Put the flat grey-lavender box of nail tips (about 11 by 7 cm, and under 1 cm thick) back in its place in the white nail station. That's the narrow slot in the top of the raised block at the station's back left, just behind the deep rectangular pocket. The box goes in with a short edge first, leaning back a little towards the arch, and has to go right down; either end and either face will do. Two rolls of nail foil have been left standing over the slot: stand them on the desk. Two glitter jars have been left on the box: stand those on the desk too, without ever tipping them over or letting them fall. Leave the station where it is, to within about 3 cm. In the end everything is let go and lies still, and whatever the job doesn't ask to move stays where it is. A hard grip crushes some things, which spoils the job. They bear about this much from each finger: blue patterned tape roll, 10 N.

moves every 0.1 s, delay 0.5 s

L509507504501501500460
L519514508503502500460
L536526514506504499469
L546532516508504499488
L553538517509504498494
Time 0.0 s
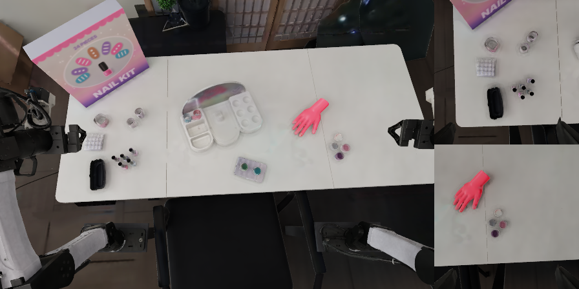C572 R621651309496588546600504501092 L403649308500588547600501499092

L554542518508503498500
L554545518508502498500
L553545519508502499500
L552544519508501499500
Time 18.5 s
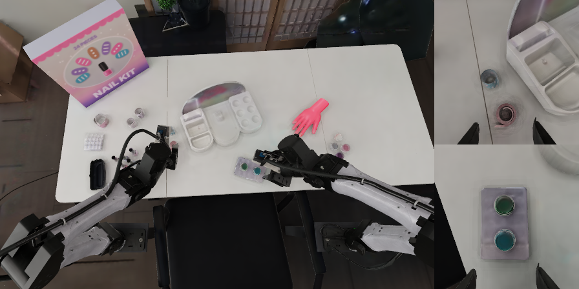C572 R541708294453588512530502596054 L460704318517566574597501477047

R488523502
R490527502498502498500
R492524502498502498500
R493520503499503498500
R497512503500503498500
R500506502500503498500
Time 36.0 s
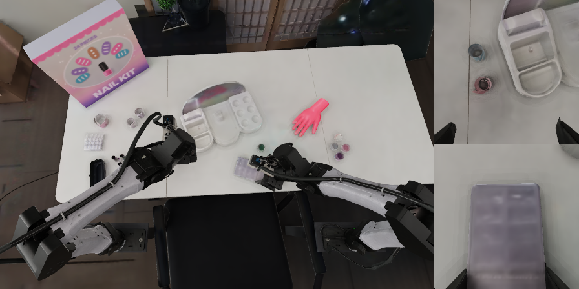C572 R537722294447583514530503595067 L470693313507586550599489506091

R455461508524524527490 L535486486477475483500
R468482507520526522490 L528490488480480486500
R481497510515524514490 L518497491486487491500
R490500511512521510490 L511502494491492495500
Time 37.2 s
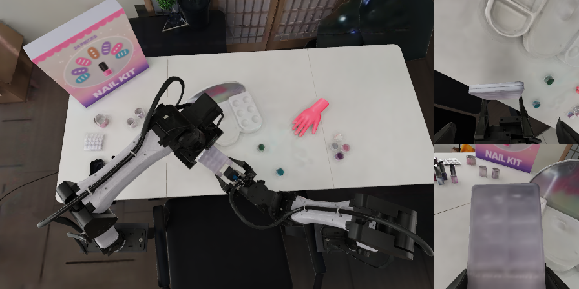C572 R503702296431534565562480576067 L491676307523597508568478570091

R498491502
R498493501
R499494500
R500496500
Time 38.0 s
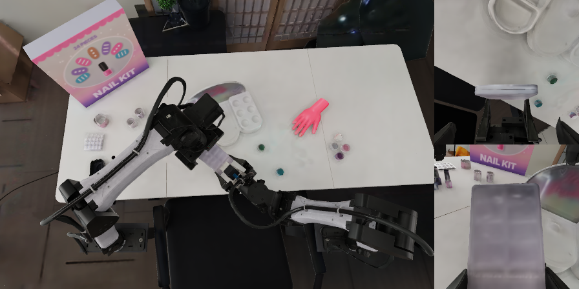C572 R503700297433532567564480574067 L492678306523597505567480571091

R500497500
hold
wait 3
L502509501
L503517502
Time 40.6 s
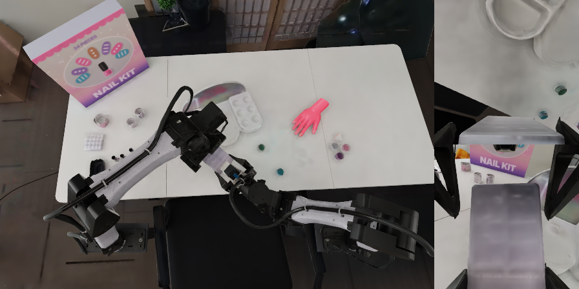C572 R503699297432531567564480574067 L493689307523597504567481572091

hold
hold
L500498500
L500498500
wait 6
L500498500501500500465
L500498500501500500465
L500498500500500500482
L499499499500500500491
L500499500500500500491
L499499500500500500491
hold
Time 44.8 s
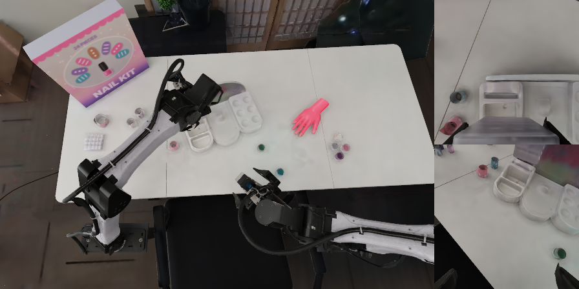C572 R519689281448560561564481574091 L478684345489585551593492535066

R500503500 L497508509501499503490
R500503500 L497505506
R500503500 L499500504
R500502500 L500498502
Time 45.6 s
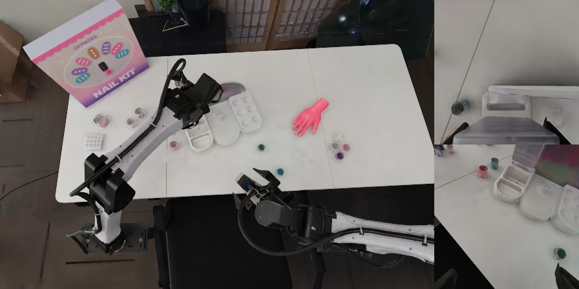C572 R519688280448560561565481574091 L476687348485584552594497534066

hold
L500499504
L500497509501499499490
L498502509
L496508506498499501490
L497513503497499502490
L499515500496500502490
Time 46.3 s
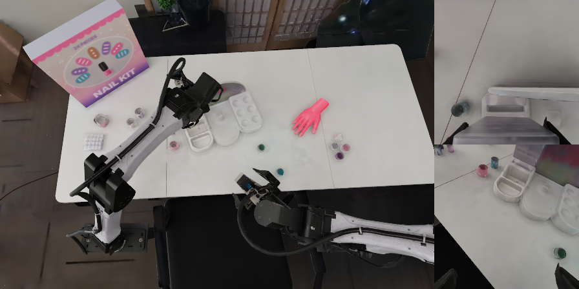C572 R519689280448560561565481574091 L476687349485584552594496534066

L499510498497500502490
L499504497
L499501497
L498501497
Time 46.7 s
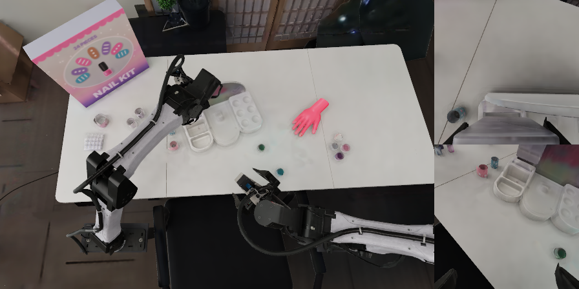C572 R519689280448560561565481574091 L476687352484583553593495535066

L499501497
L499501497
L499501497
L499501498
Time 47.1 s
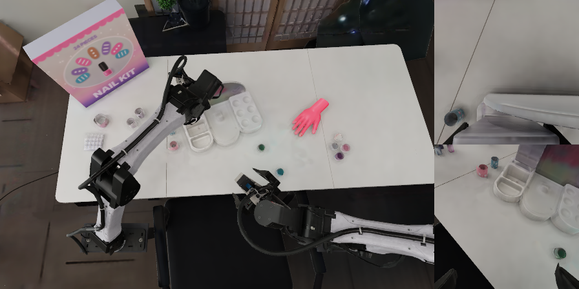C572 R519689280448560561564481574091 L476690352483584551593497535066

hold
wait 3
L499503499
L499506499499500500490
L499509499498500501490
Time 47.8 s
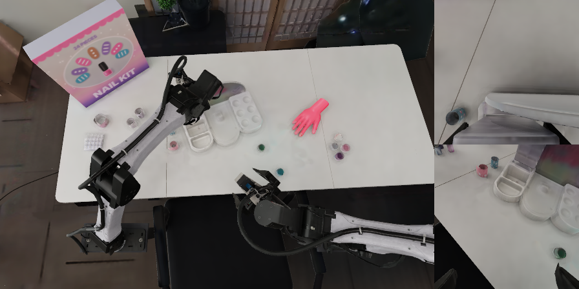C572 R519689280448560561564481574091 L476691352483584551594498535066

L499512499
L499512499497500501490
L499515499497500502490
L500516499497500502490
L499513499497500502490
L499513499
L499513499497500501490
L499512499
L499514499497500502490
L499514499497500502490
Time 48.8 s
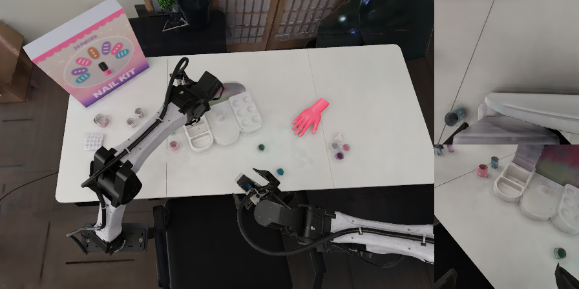C572 R519689280448560561564481574091 L476694352481585549594500535066

L499513499
L499512499
L499513499498500501490
L499514499497500502490
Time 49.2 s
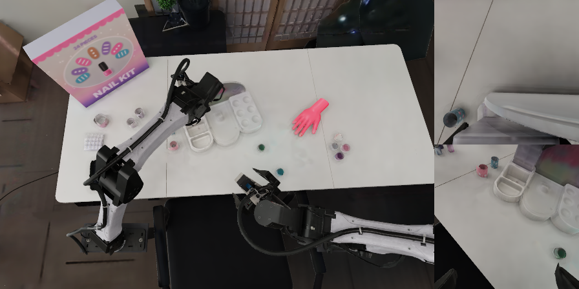C572 R519689280448560561564481574091 L476696352480586548594502535066

L499516499497500502490
L499517499497500502490
L499517499497500502490
L499517499497500502490
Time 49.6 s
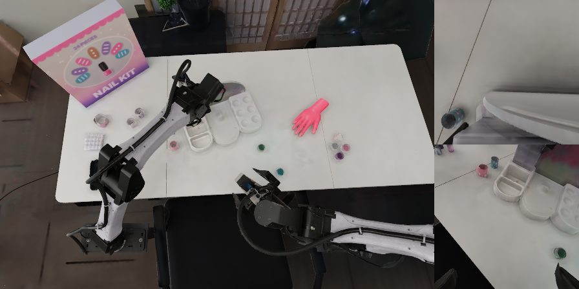C572 R519689280448560561564481574091 L476698352480586547594503535066

L499517499497500502490
L499517499497500502490
L499517499497500502490
L499517499497500502490
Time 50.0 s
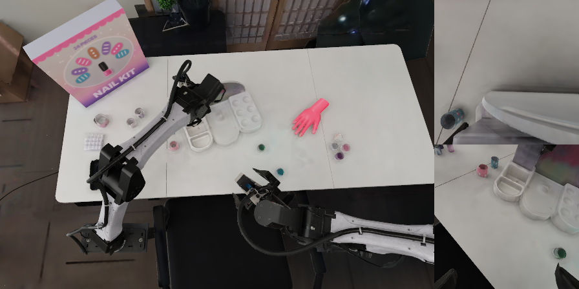C572 R519689280448560561564481574091 L476698352479586546594504535066

L499517499497500502490
L499517499497500502490
L498517499497500502490
L499514499497500502520
L499512499498500502520
L499506500499500501513
L500493500
L503480495502500498500
L506470490503500498500
L514457478504500497500
L521444469506500496500
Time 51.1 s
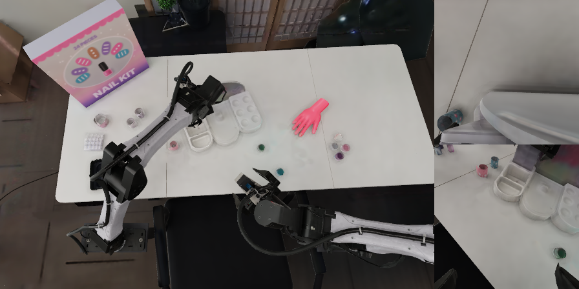C572 R519689280448560561564481574091 L476702352478587544593506535084

L525443468508500494500
L522446475509499492500
L511459486508497493500
L505470494507497494500
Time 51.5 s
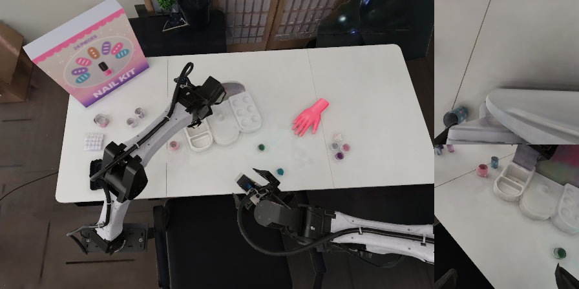C572 R519689280448560561564481574091 L475702349475588541593510535084

L502476499506498495500
L501477499505498496500
L501477498505499496500
L502477499505499496500
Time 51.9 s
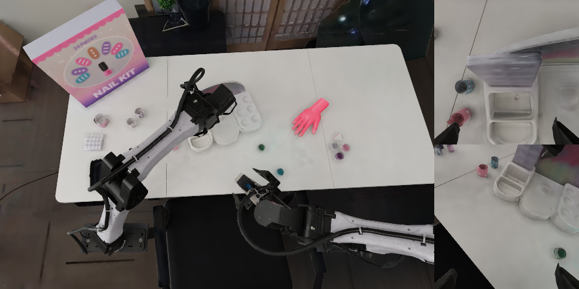C572 R519689280448560561564481574091 L481693339476587542594510532084

L501480499505499496500
L501485500504499497500
L501493499
hold
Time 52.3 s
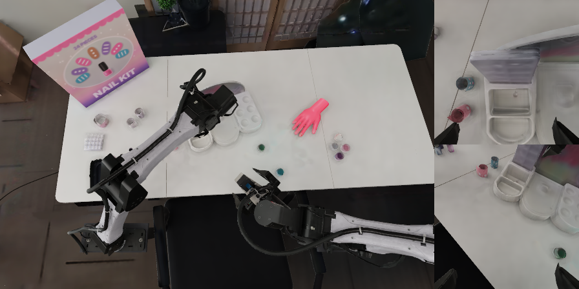C572 R519689280448560561564481574091 L481691338476587543594509534084

L502503499
L501503499
L501503500
L500503500
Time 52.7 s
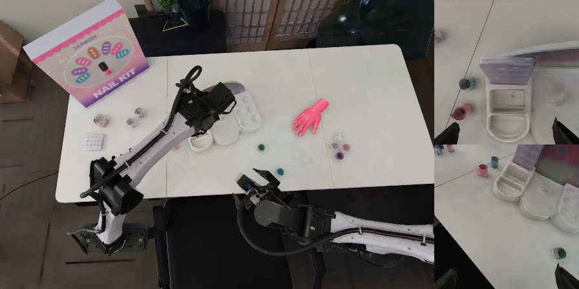C572 R519689280448560561564481574091 L481685339479586546593504536084

L500503500
L500503500
L500503500
L500503500
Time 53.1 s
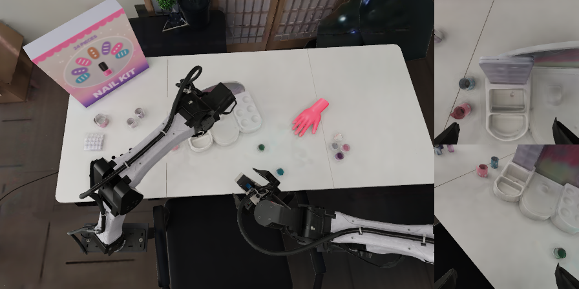C572 R519689280448560561564481574091 L481685338479586547593503536084

L500503500
L500503500
L500503500
L500503500
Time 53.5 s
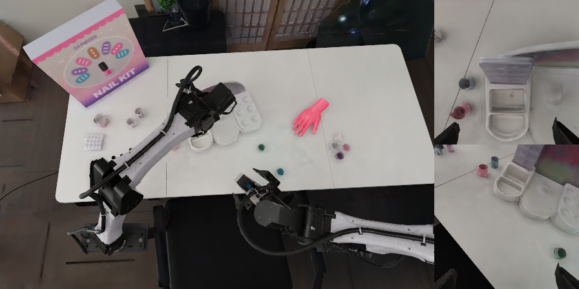C572 R519689280448560561564481574091 L481685338479586547593503536084

L500503500
L500502500
L500502500
L500502500
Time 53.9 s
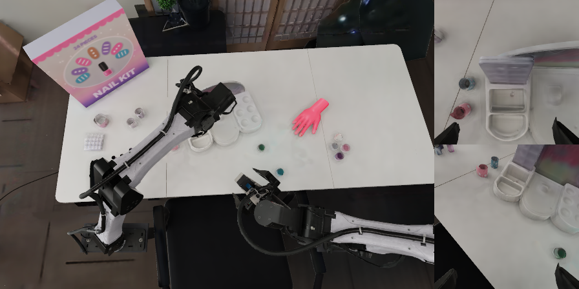C572 R519689280448560561564481574091 L481685338479586547593503536084

L500502500
L500502500
L500502500
L500502500
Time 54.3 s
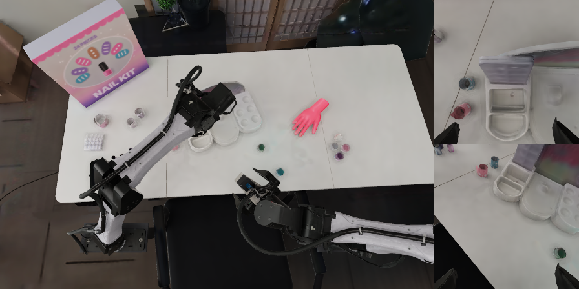C572 R519689280448560561564481574091 L481685338479586547593503536084

L500502500
L500502500
hold
L500502500
done
